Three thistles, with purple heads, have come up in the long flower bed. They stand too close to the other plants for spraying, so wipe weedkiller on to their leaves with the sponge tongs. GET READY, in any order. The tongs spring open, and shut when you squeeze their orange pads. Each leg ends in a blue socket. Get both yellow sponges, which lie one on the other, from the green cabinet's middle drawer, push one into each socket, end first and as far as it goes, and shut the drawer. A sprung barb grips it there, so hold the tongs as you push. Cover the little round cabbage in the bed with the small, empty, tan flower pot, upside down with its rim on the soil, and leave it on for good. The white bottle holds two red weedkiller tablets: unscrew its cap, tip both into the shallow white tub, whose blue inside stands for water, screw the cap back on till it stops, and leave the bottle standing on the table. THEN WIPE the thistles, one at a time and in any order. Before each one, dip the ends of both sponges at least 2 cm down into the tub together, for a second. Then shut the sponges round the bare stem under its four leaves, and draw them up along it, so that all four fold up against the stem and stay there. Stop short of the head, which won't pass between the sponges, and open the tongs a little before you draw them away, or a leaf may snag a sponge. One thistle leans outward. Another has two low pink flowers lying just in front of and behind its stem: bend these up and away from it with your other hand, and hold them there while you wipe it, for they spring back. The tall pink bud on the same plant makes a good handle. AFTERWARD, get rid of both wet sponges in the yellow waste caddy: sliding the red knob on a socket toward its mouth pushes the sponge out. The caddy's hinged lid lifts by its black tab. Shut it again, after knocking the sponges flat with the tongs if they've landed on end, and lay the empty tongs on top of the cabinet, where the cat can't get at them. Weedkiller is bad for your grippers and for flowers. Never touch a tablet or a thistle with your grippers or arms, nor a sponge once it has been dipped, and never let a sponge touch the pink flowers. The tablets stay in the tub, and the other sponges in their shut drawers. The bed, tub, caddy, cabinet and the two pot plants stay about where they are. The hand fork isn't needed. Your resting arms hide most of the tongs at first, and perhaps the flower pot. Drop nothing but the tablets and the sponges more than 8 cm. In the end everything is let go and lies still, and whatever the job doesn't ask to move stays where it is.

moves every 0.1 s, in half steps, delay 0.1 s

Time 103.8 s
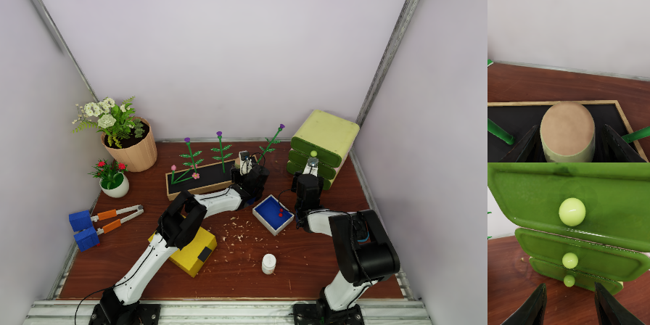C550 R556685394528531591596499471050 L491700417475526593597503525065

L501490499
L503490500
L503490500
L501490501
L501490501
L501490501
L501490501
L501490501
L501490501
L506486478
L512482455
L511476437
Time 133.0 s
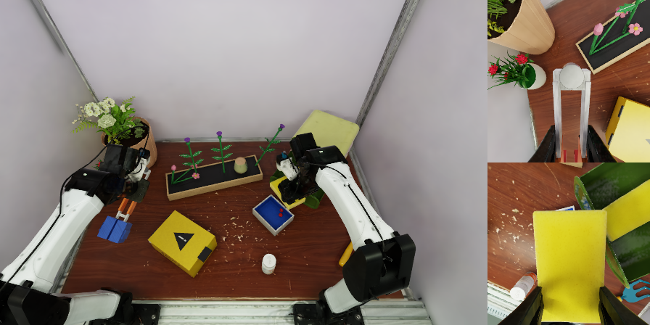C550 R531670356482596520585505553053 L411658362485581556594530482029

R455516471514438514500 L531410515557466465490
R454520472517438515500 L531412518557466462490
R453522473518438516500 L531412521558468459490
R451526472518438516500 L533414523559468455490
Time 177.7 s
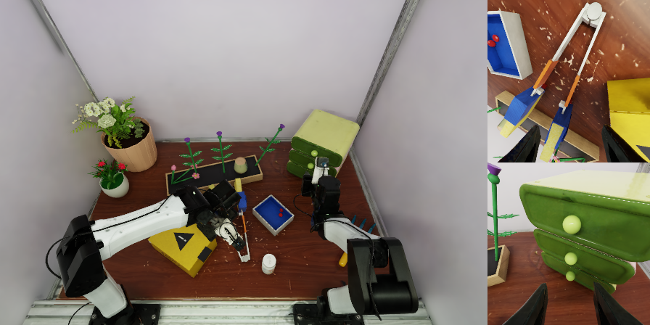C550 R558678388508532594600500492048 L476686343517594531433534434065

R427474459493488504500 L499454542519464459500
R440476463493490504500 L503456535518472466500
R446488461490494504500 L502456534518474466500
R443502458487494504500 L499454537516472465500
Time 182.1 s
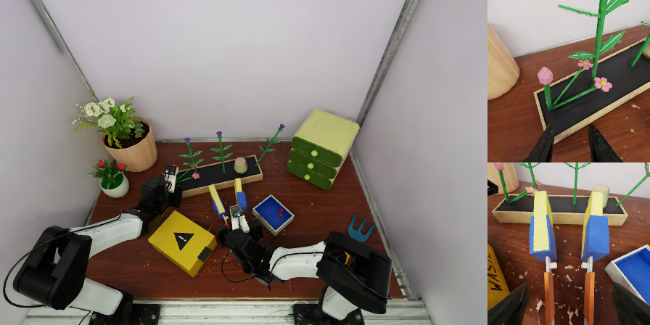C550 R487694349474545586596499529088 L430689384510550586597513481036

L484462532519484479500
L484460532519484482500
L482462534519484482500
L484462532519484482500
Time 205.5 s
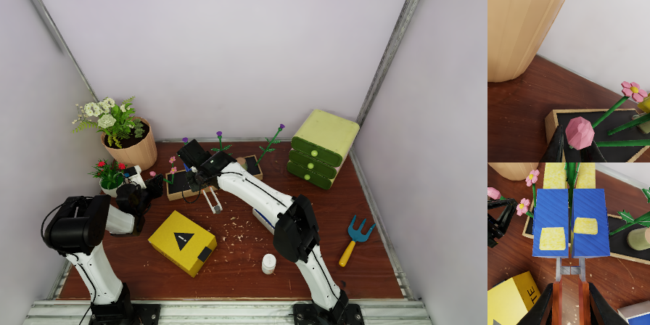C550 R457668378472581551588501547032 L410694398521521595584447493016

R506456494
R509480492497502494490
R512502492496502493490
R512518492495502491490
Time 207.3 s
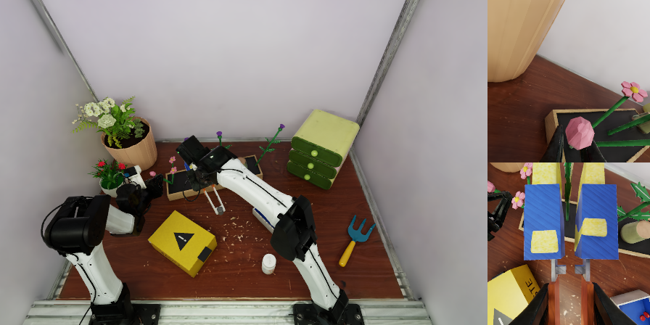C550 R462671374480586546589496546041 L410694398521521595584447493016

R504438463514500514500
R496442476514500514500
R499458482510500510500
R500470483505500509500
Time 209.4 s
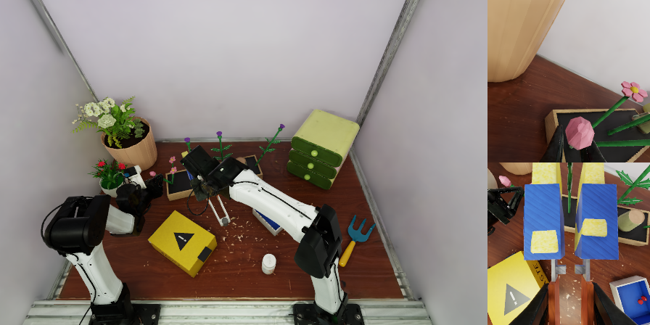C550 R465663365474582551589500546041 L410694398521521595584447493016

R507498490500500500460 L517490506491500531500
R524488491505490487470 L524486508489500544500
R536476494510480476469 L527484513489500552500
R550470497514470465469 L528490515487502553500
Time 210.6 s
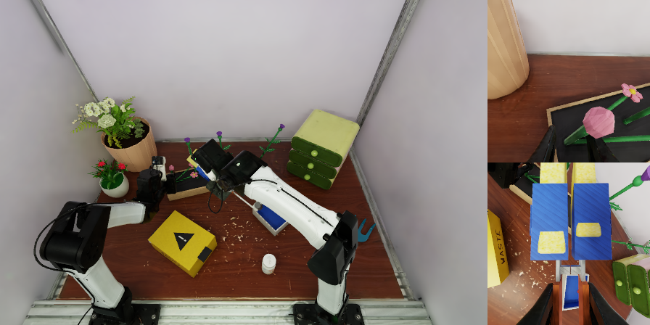C550 R482653364487581557557459571033 L421693400504545589600497497032

R572484503505462448490 L524490519506500506500
R571490502504464446490 L518490519506502503500
R571496502501464446490 L518492519504502502500
R572502500500464445490 L516484493
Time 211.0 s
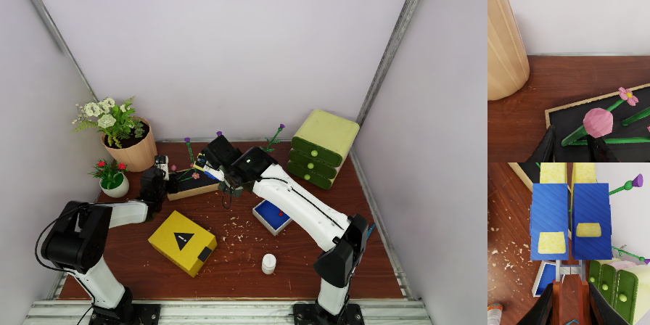C550 R490650364494580559535446577033 L422692400502544590600499498032

R572508500498464443490 L515476469
R574514499496464443490 L514464448504504502500
R572514500494464442490 L514454437506504500500
R571516502493464443490 L515460461507504499500
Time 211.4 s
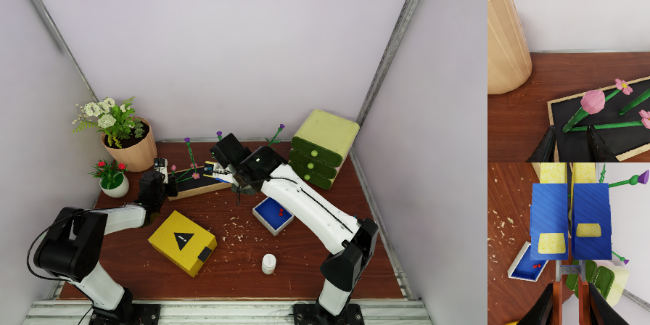C550 R499649365502580560508440579033 L422689393501545590600500498032

R569518500491464442490 L513480482504504499500
R569522500490464443490 L513498496
R569522500489464442490 L513506499
R569524500487464443490 L514502500
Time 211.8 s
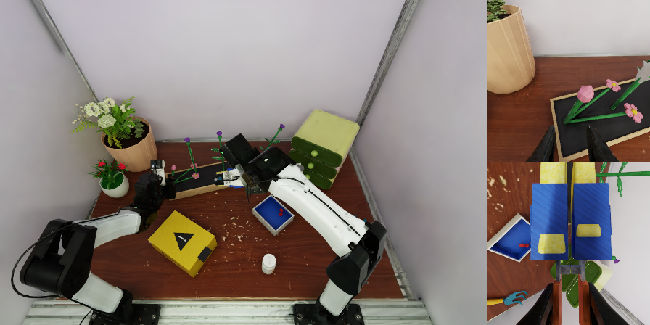C550 R508650365511579560481442580033 L422686391501543590600500498032

R568524502487464443490 L514498500
R566526503486464445490 L513498502
R564528503486464445490 L510498502
R562530504484464446490 L506498503
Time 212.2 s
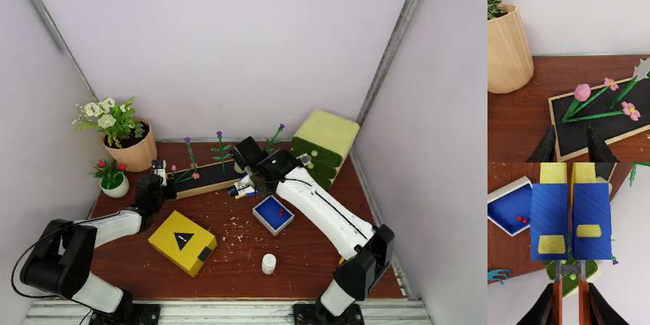C550 R517653365519579559456454577033 L423686390502543590600500497032

R564532503484464446490 L506498503
R548522504487474460490 L503498503
R545522504487476463490 L503500503
R540520504487478466490
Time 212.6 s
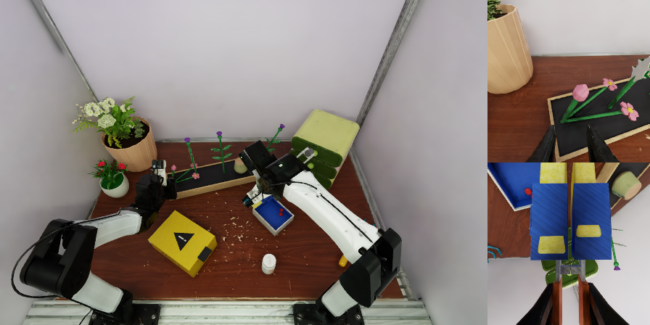C550 R523656366525577558439466571033 L423686390503543590600500497032

R542526501485480464490
R535522499488486470490
R528522498491488473490
R523524495492490474490
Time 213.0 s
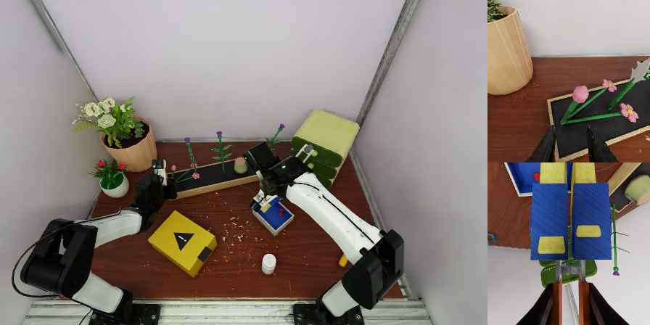C550 R527659366529576558429477566033 L423686391503543590600500497032

R523524495492492474490
R514522495495494477490
R511520495498496477490
R504522493499498479490
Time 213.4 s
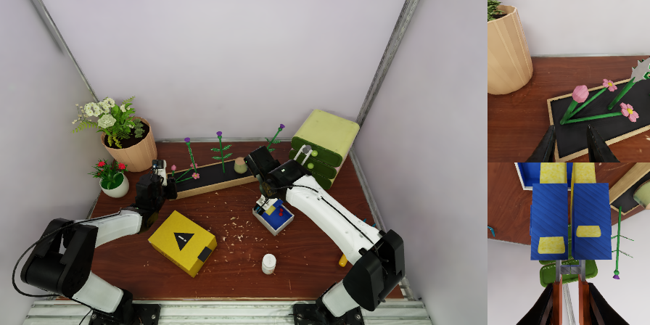C550 R529661366532574559425482564033 L423686391503543590600500497032

R504518493498498483490
R509512495497500486490
R513510496496502487490
R514510495495502489490
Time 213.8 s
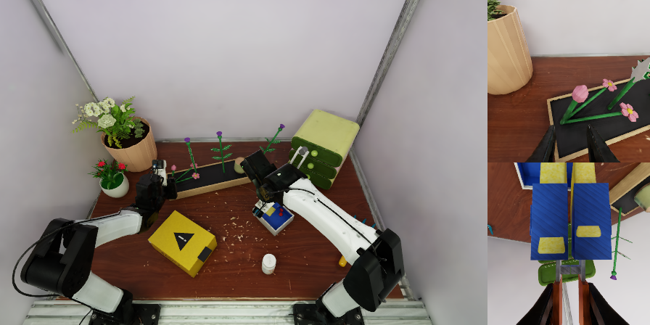C550 R528662366534572560424483563033 L423686391503543590600500497032

R513512493495500489490
R513514493493500490490
R511512495493500490490
R509510495495500491490
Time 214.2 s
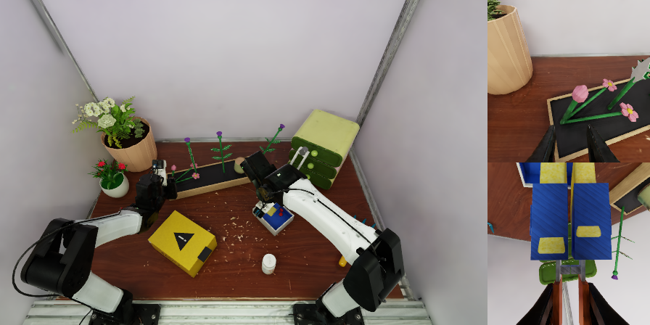C550 R529662365535572560424485563033 L423686391503543590600500497032

R507508496494500494490
R503508497496500496490
R501508499
R500506500
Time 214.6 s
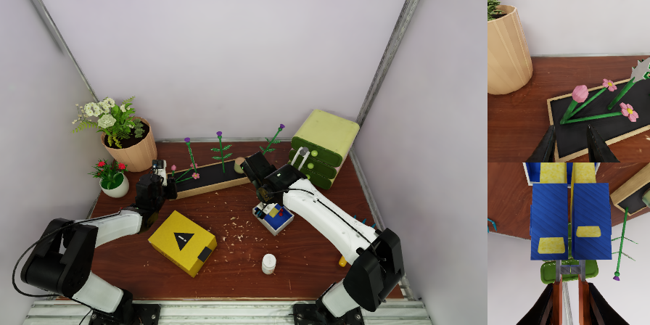C550 R530662365537572559424487563033 L423686391503543590600500497032

R499506501
R499506501
R499504501
hold
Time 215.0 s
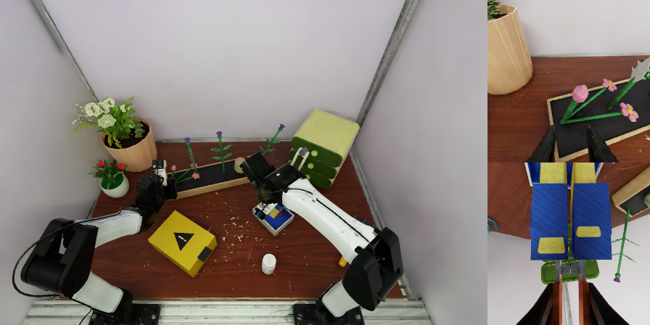C550 R530663365537572558424488563033 L423686391503543590600500497032

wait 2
R494506497504500496490
R487512495509500489490
R482518493512500483490
R478518494515500483490
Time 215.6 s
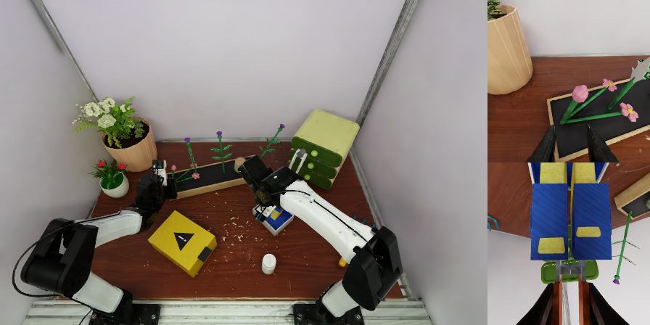C550 R529665364540570559422492562033 L423686391503543590600500497032

R482520498516504488490
R486522500516504490490
R493522504514506495490
R496522504511506497490
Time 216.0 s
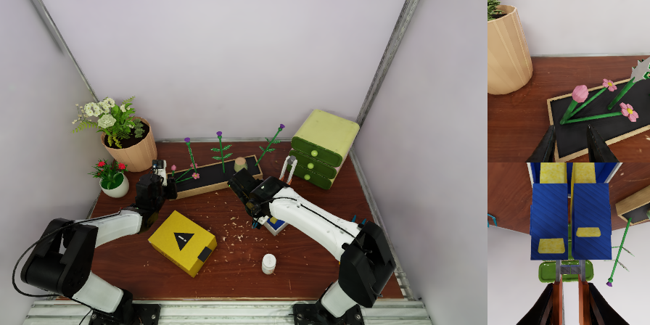C550 R525670362545564563420497560033 L423686391503543590600500497032

R497518506510506502490
R497510506510504502490
R498510504508502503490
R497510503507502502490
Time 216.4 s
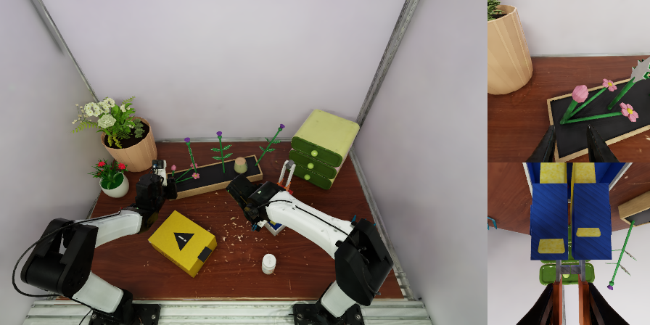C550 R525674362546562563421496561033 L423686391503543590600500497032

R497512503507502502490
R497510503507502502490
R497512503504502502490
R497508503
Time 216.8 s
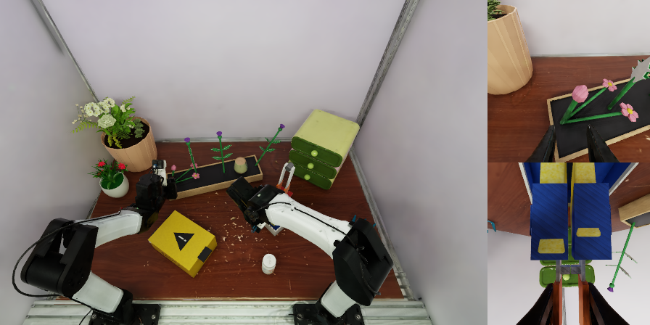C550 R525676362546562564421496561033 L423686391503543590600500497032

R497502503
hold
hold
hold
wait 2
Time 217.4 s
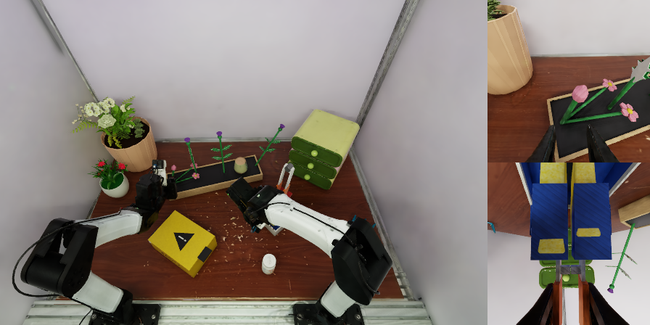C550 R525676363546561564421495562033 L423686391503543590600500497032

hold
hold
hold
hold
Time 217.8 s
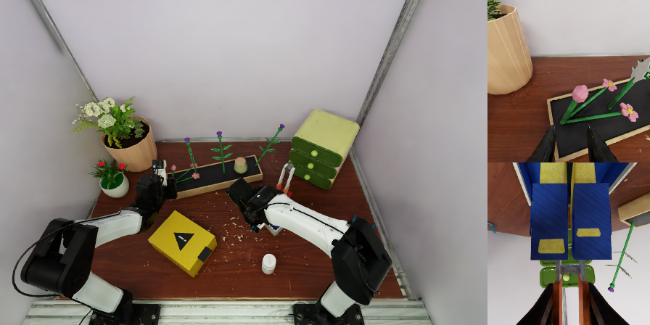C550 R525676363546561564422494562033 L423686391503543590600500497032

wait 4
R500486500 L518496475490500501500
R500474500 L535494450483502502500
R500460500 L548488429474502502500
R499458501 L532478441482498501500
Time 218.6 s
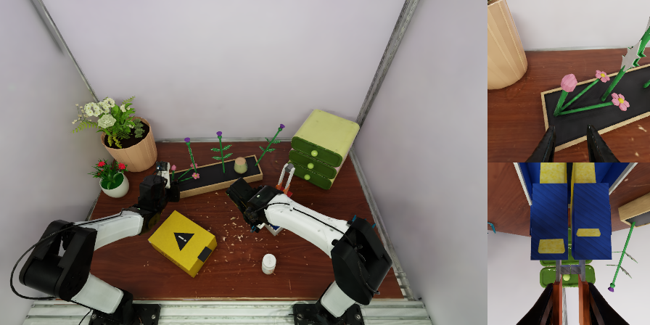C550 R525675362547561564422495562033 L430687385506549587600500493032

R504450504501500507490 L523480440477494505500
R511448506497502511490 L523484437474494508500
R518440507495502515490 L527478427472494508500
R515446507494500517490 L521476438479494507500
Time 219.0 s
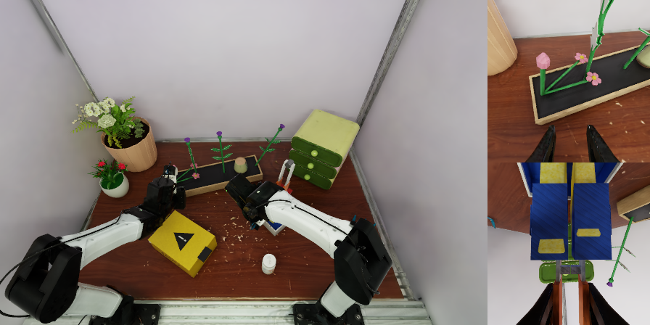C550 R525670364546562563422494563033 L437686376507560580600501490032

R520450506491500522490 L513476435477492511500
R520450503488500528490 L512478428474492514500
R522444506488500534490 L517472417471494516500
R514450503492498530490 L509470434480494514500
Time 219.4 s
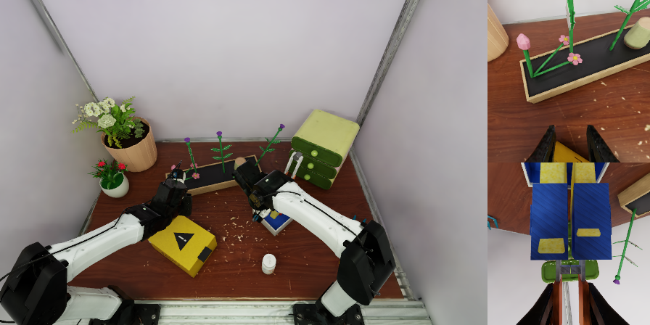C550 R529665366543568559426490566033 L444684366506570572599504488032

R504460499496502531490 L500470431480492517500
R493470496499506531490 L497472425480492522500
R487472498503512535490 L502462415478494526500
R489474500505510531490 L499466435484494521500
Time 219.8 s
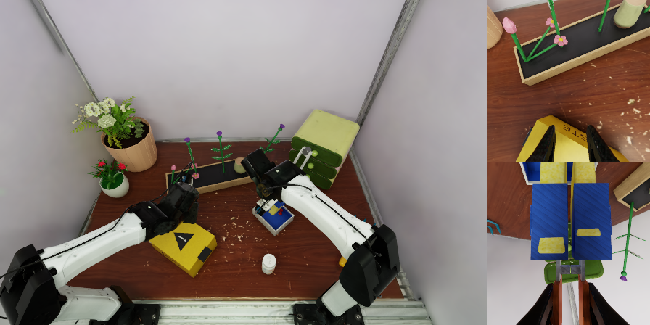C550 R530662366538573557429484568033 L448681357503576565599509485032

R489476503506514533490 L490472435482494528505
R489478503506518536490 L489480428482494536505
R487474504508520537490 L493474423482496539500
R486476508509524541490 L499466418488500545500
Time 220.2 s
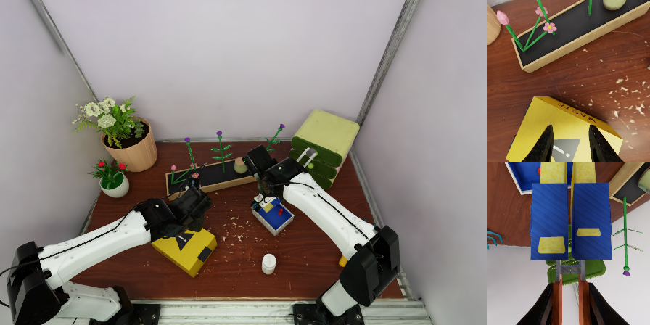C550 R529660367534575557438473573033 L455676345496582557596518480037

R486482508506526544490 L491462421492498549500
R487486507505524540490 L482468435496498545500
R484486507505526543490 L484472437502500551505
R480486505506528547490 L489472439507504554505
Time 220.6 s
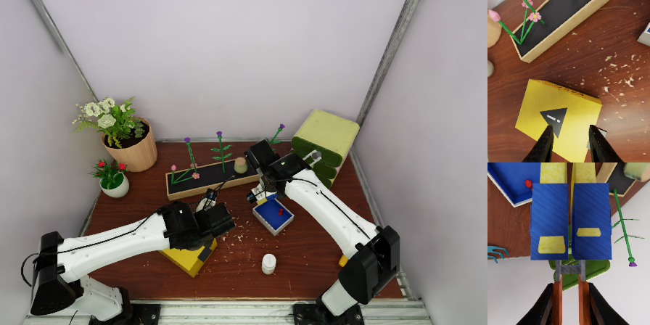C550 R528659367530578555452462579033 L461673333485583554591533474039

R480484508507530548490 L508480442516508551500
R480484508507532548490 L520490445523512547500
R481486507505526543490 L508490465523508539500
R481488507505528543490 L509500472527512535500
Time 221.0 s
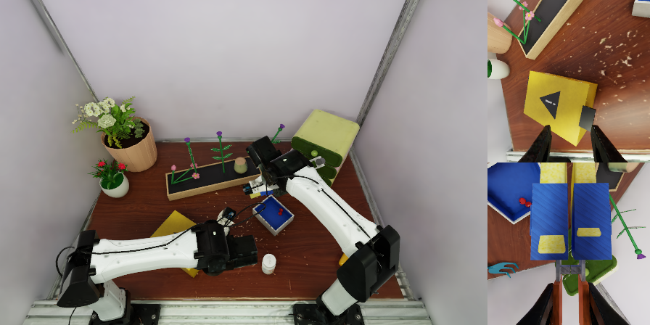C550 R527658368525581554472453583033 L469676322474576559579552468041

R481488507505528545490 L512510475532516533500
R481486507505524540490 L506506483529514528500
R480486508506526544490 L495514483529518533500
R479486509506530547490 L479518487530520540500
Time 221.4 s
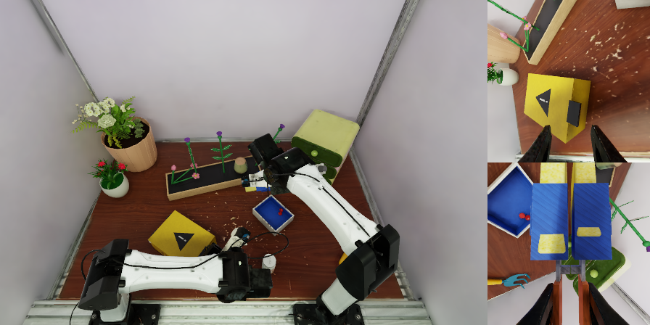C550 R526659368521583552489449585033 L474681316472567568571563467041

R477488511506534552490 L465524489533524546500
R474486514506538555490 L461528491533528549500
R471488516506538558490 L458526496530528543500
R469486516506538558490 L463526502529528533500
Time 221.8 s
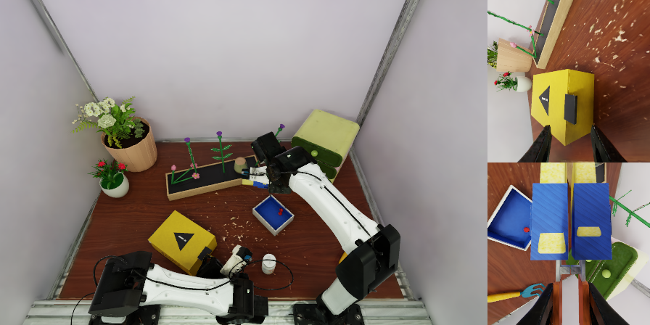C550 R525660369515585550514448584033 L468689313468553579552579468041

R467488518506538558490 L477510508524520522500
R467488518506540558490 L490494510518514513500
R467490520506540558490 L500482511513508507500
R467494520506540558490 L497478508511506509500
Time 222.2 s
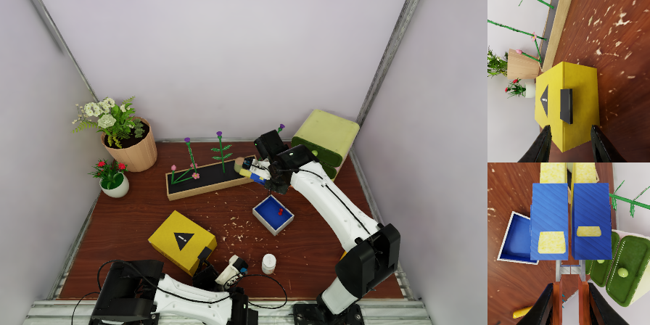C550 R523661370508587548541453578033 L466694313471547583546583469041

R467498520504540557490 L494478508510506510500
R466502519502540557490 L493478507510506510500
R467504518499540557490 L491480505508506512500
R467506520499540557490 L490484504505504511500
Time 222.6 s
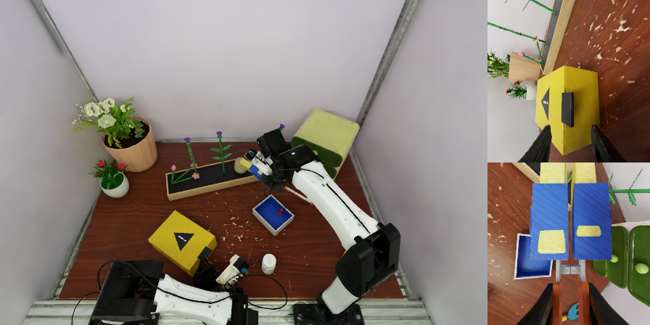C550 R521662371501588548565463567033 L467692313472544585545584471041

R467510520499538557490 L490488504504502510500
R466510519499538557490 L491494503501500507500
R464510520499538557490 L494498500
R463506522499538557490
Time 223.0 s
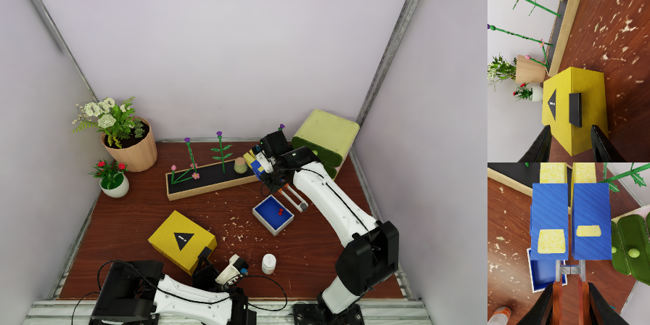C550 R520667372495589546583478552033 L466691314472541586542587472041

R463504525499538559490
R464504523497538558490
R464506523497538558490
R461506523496538556490
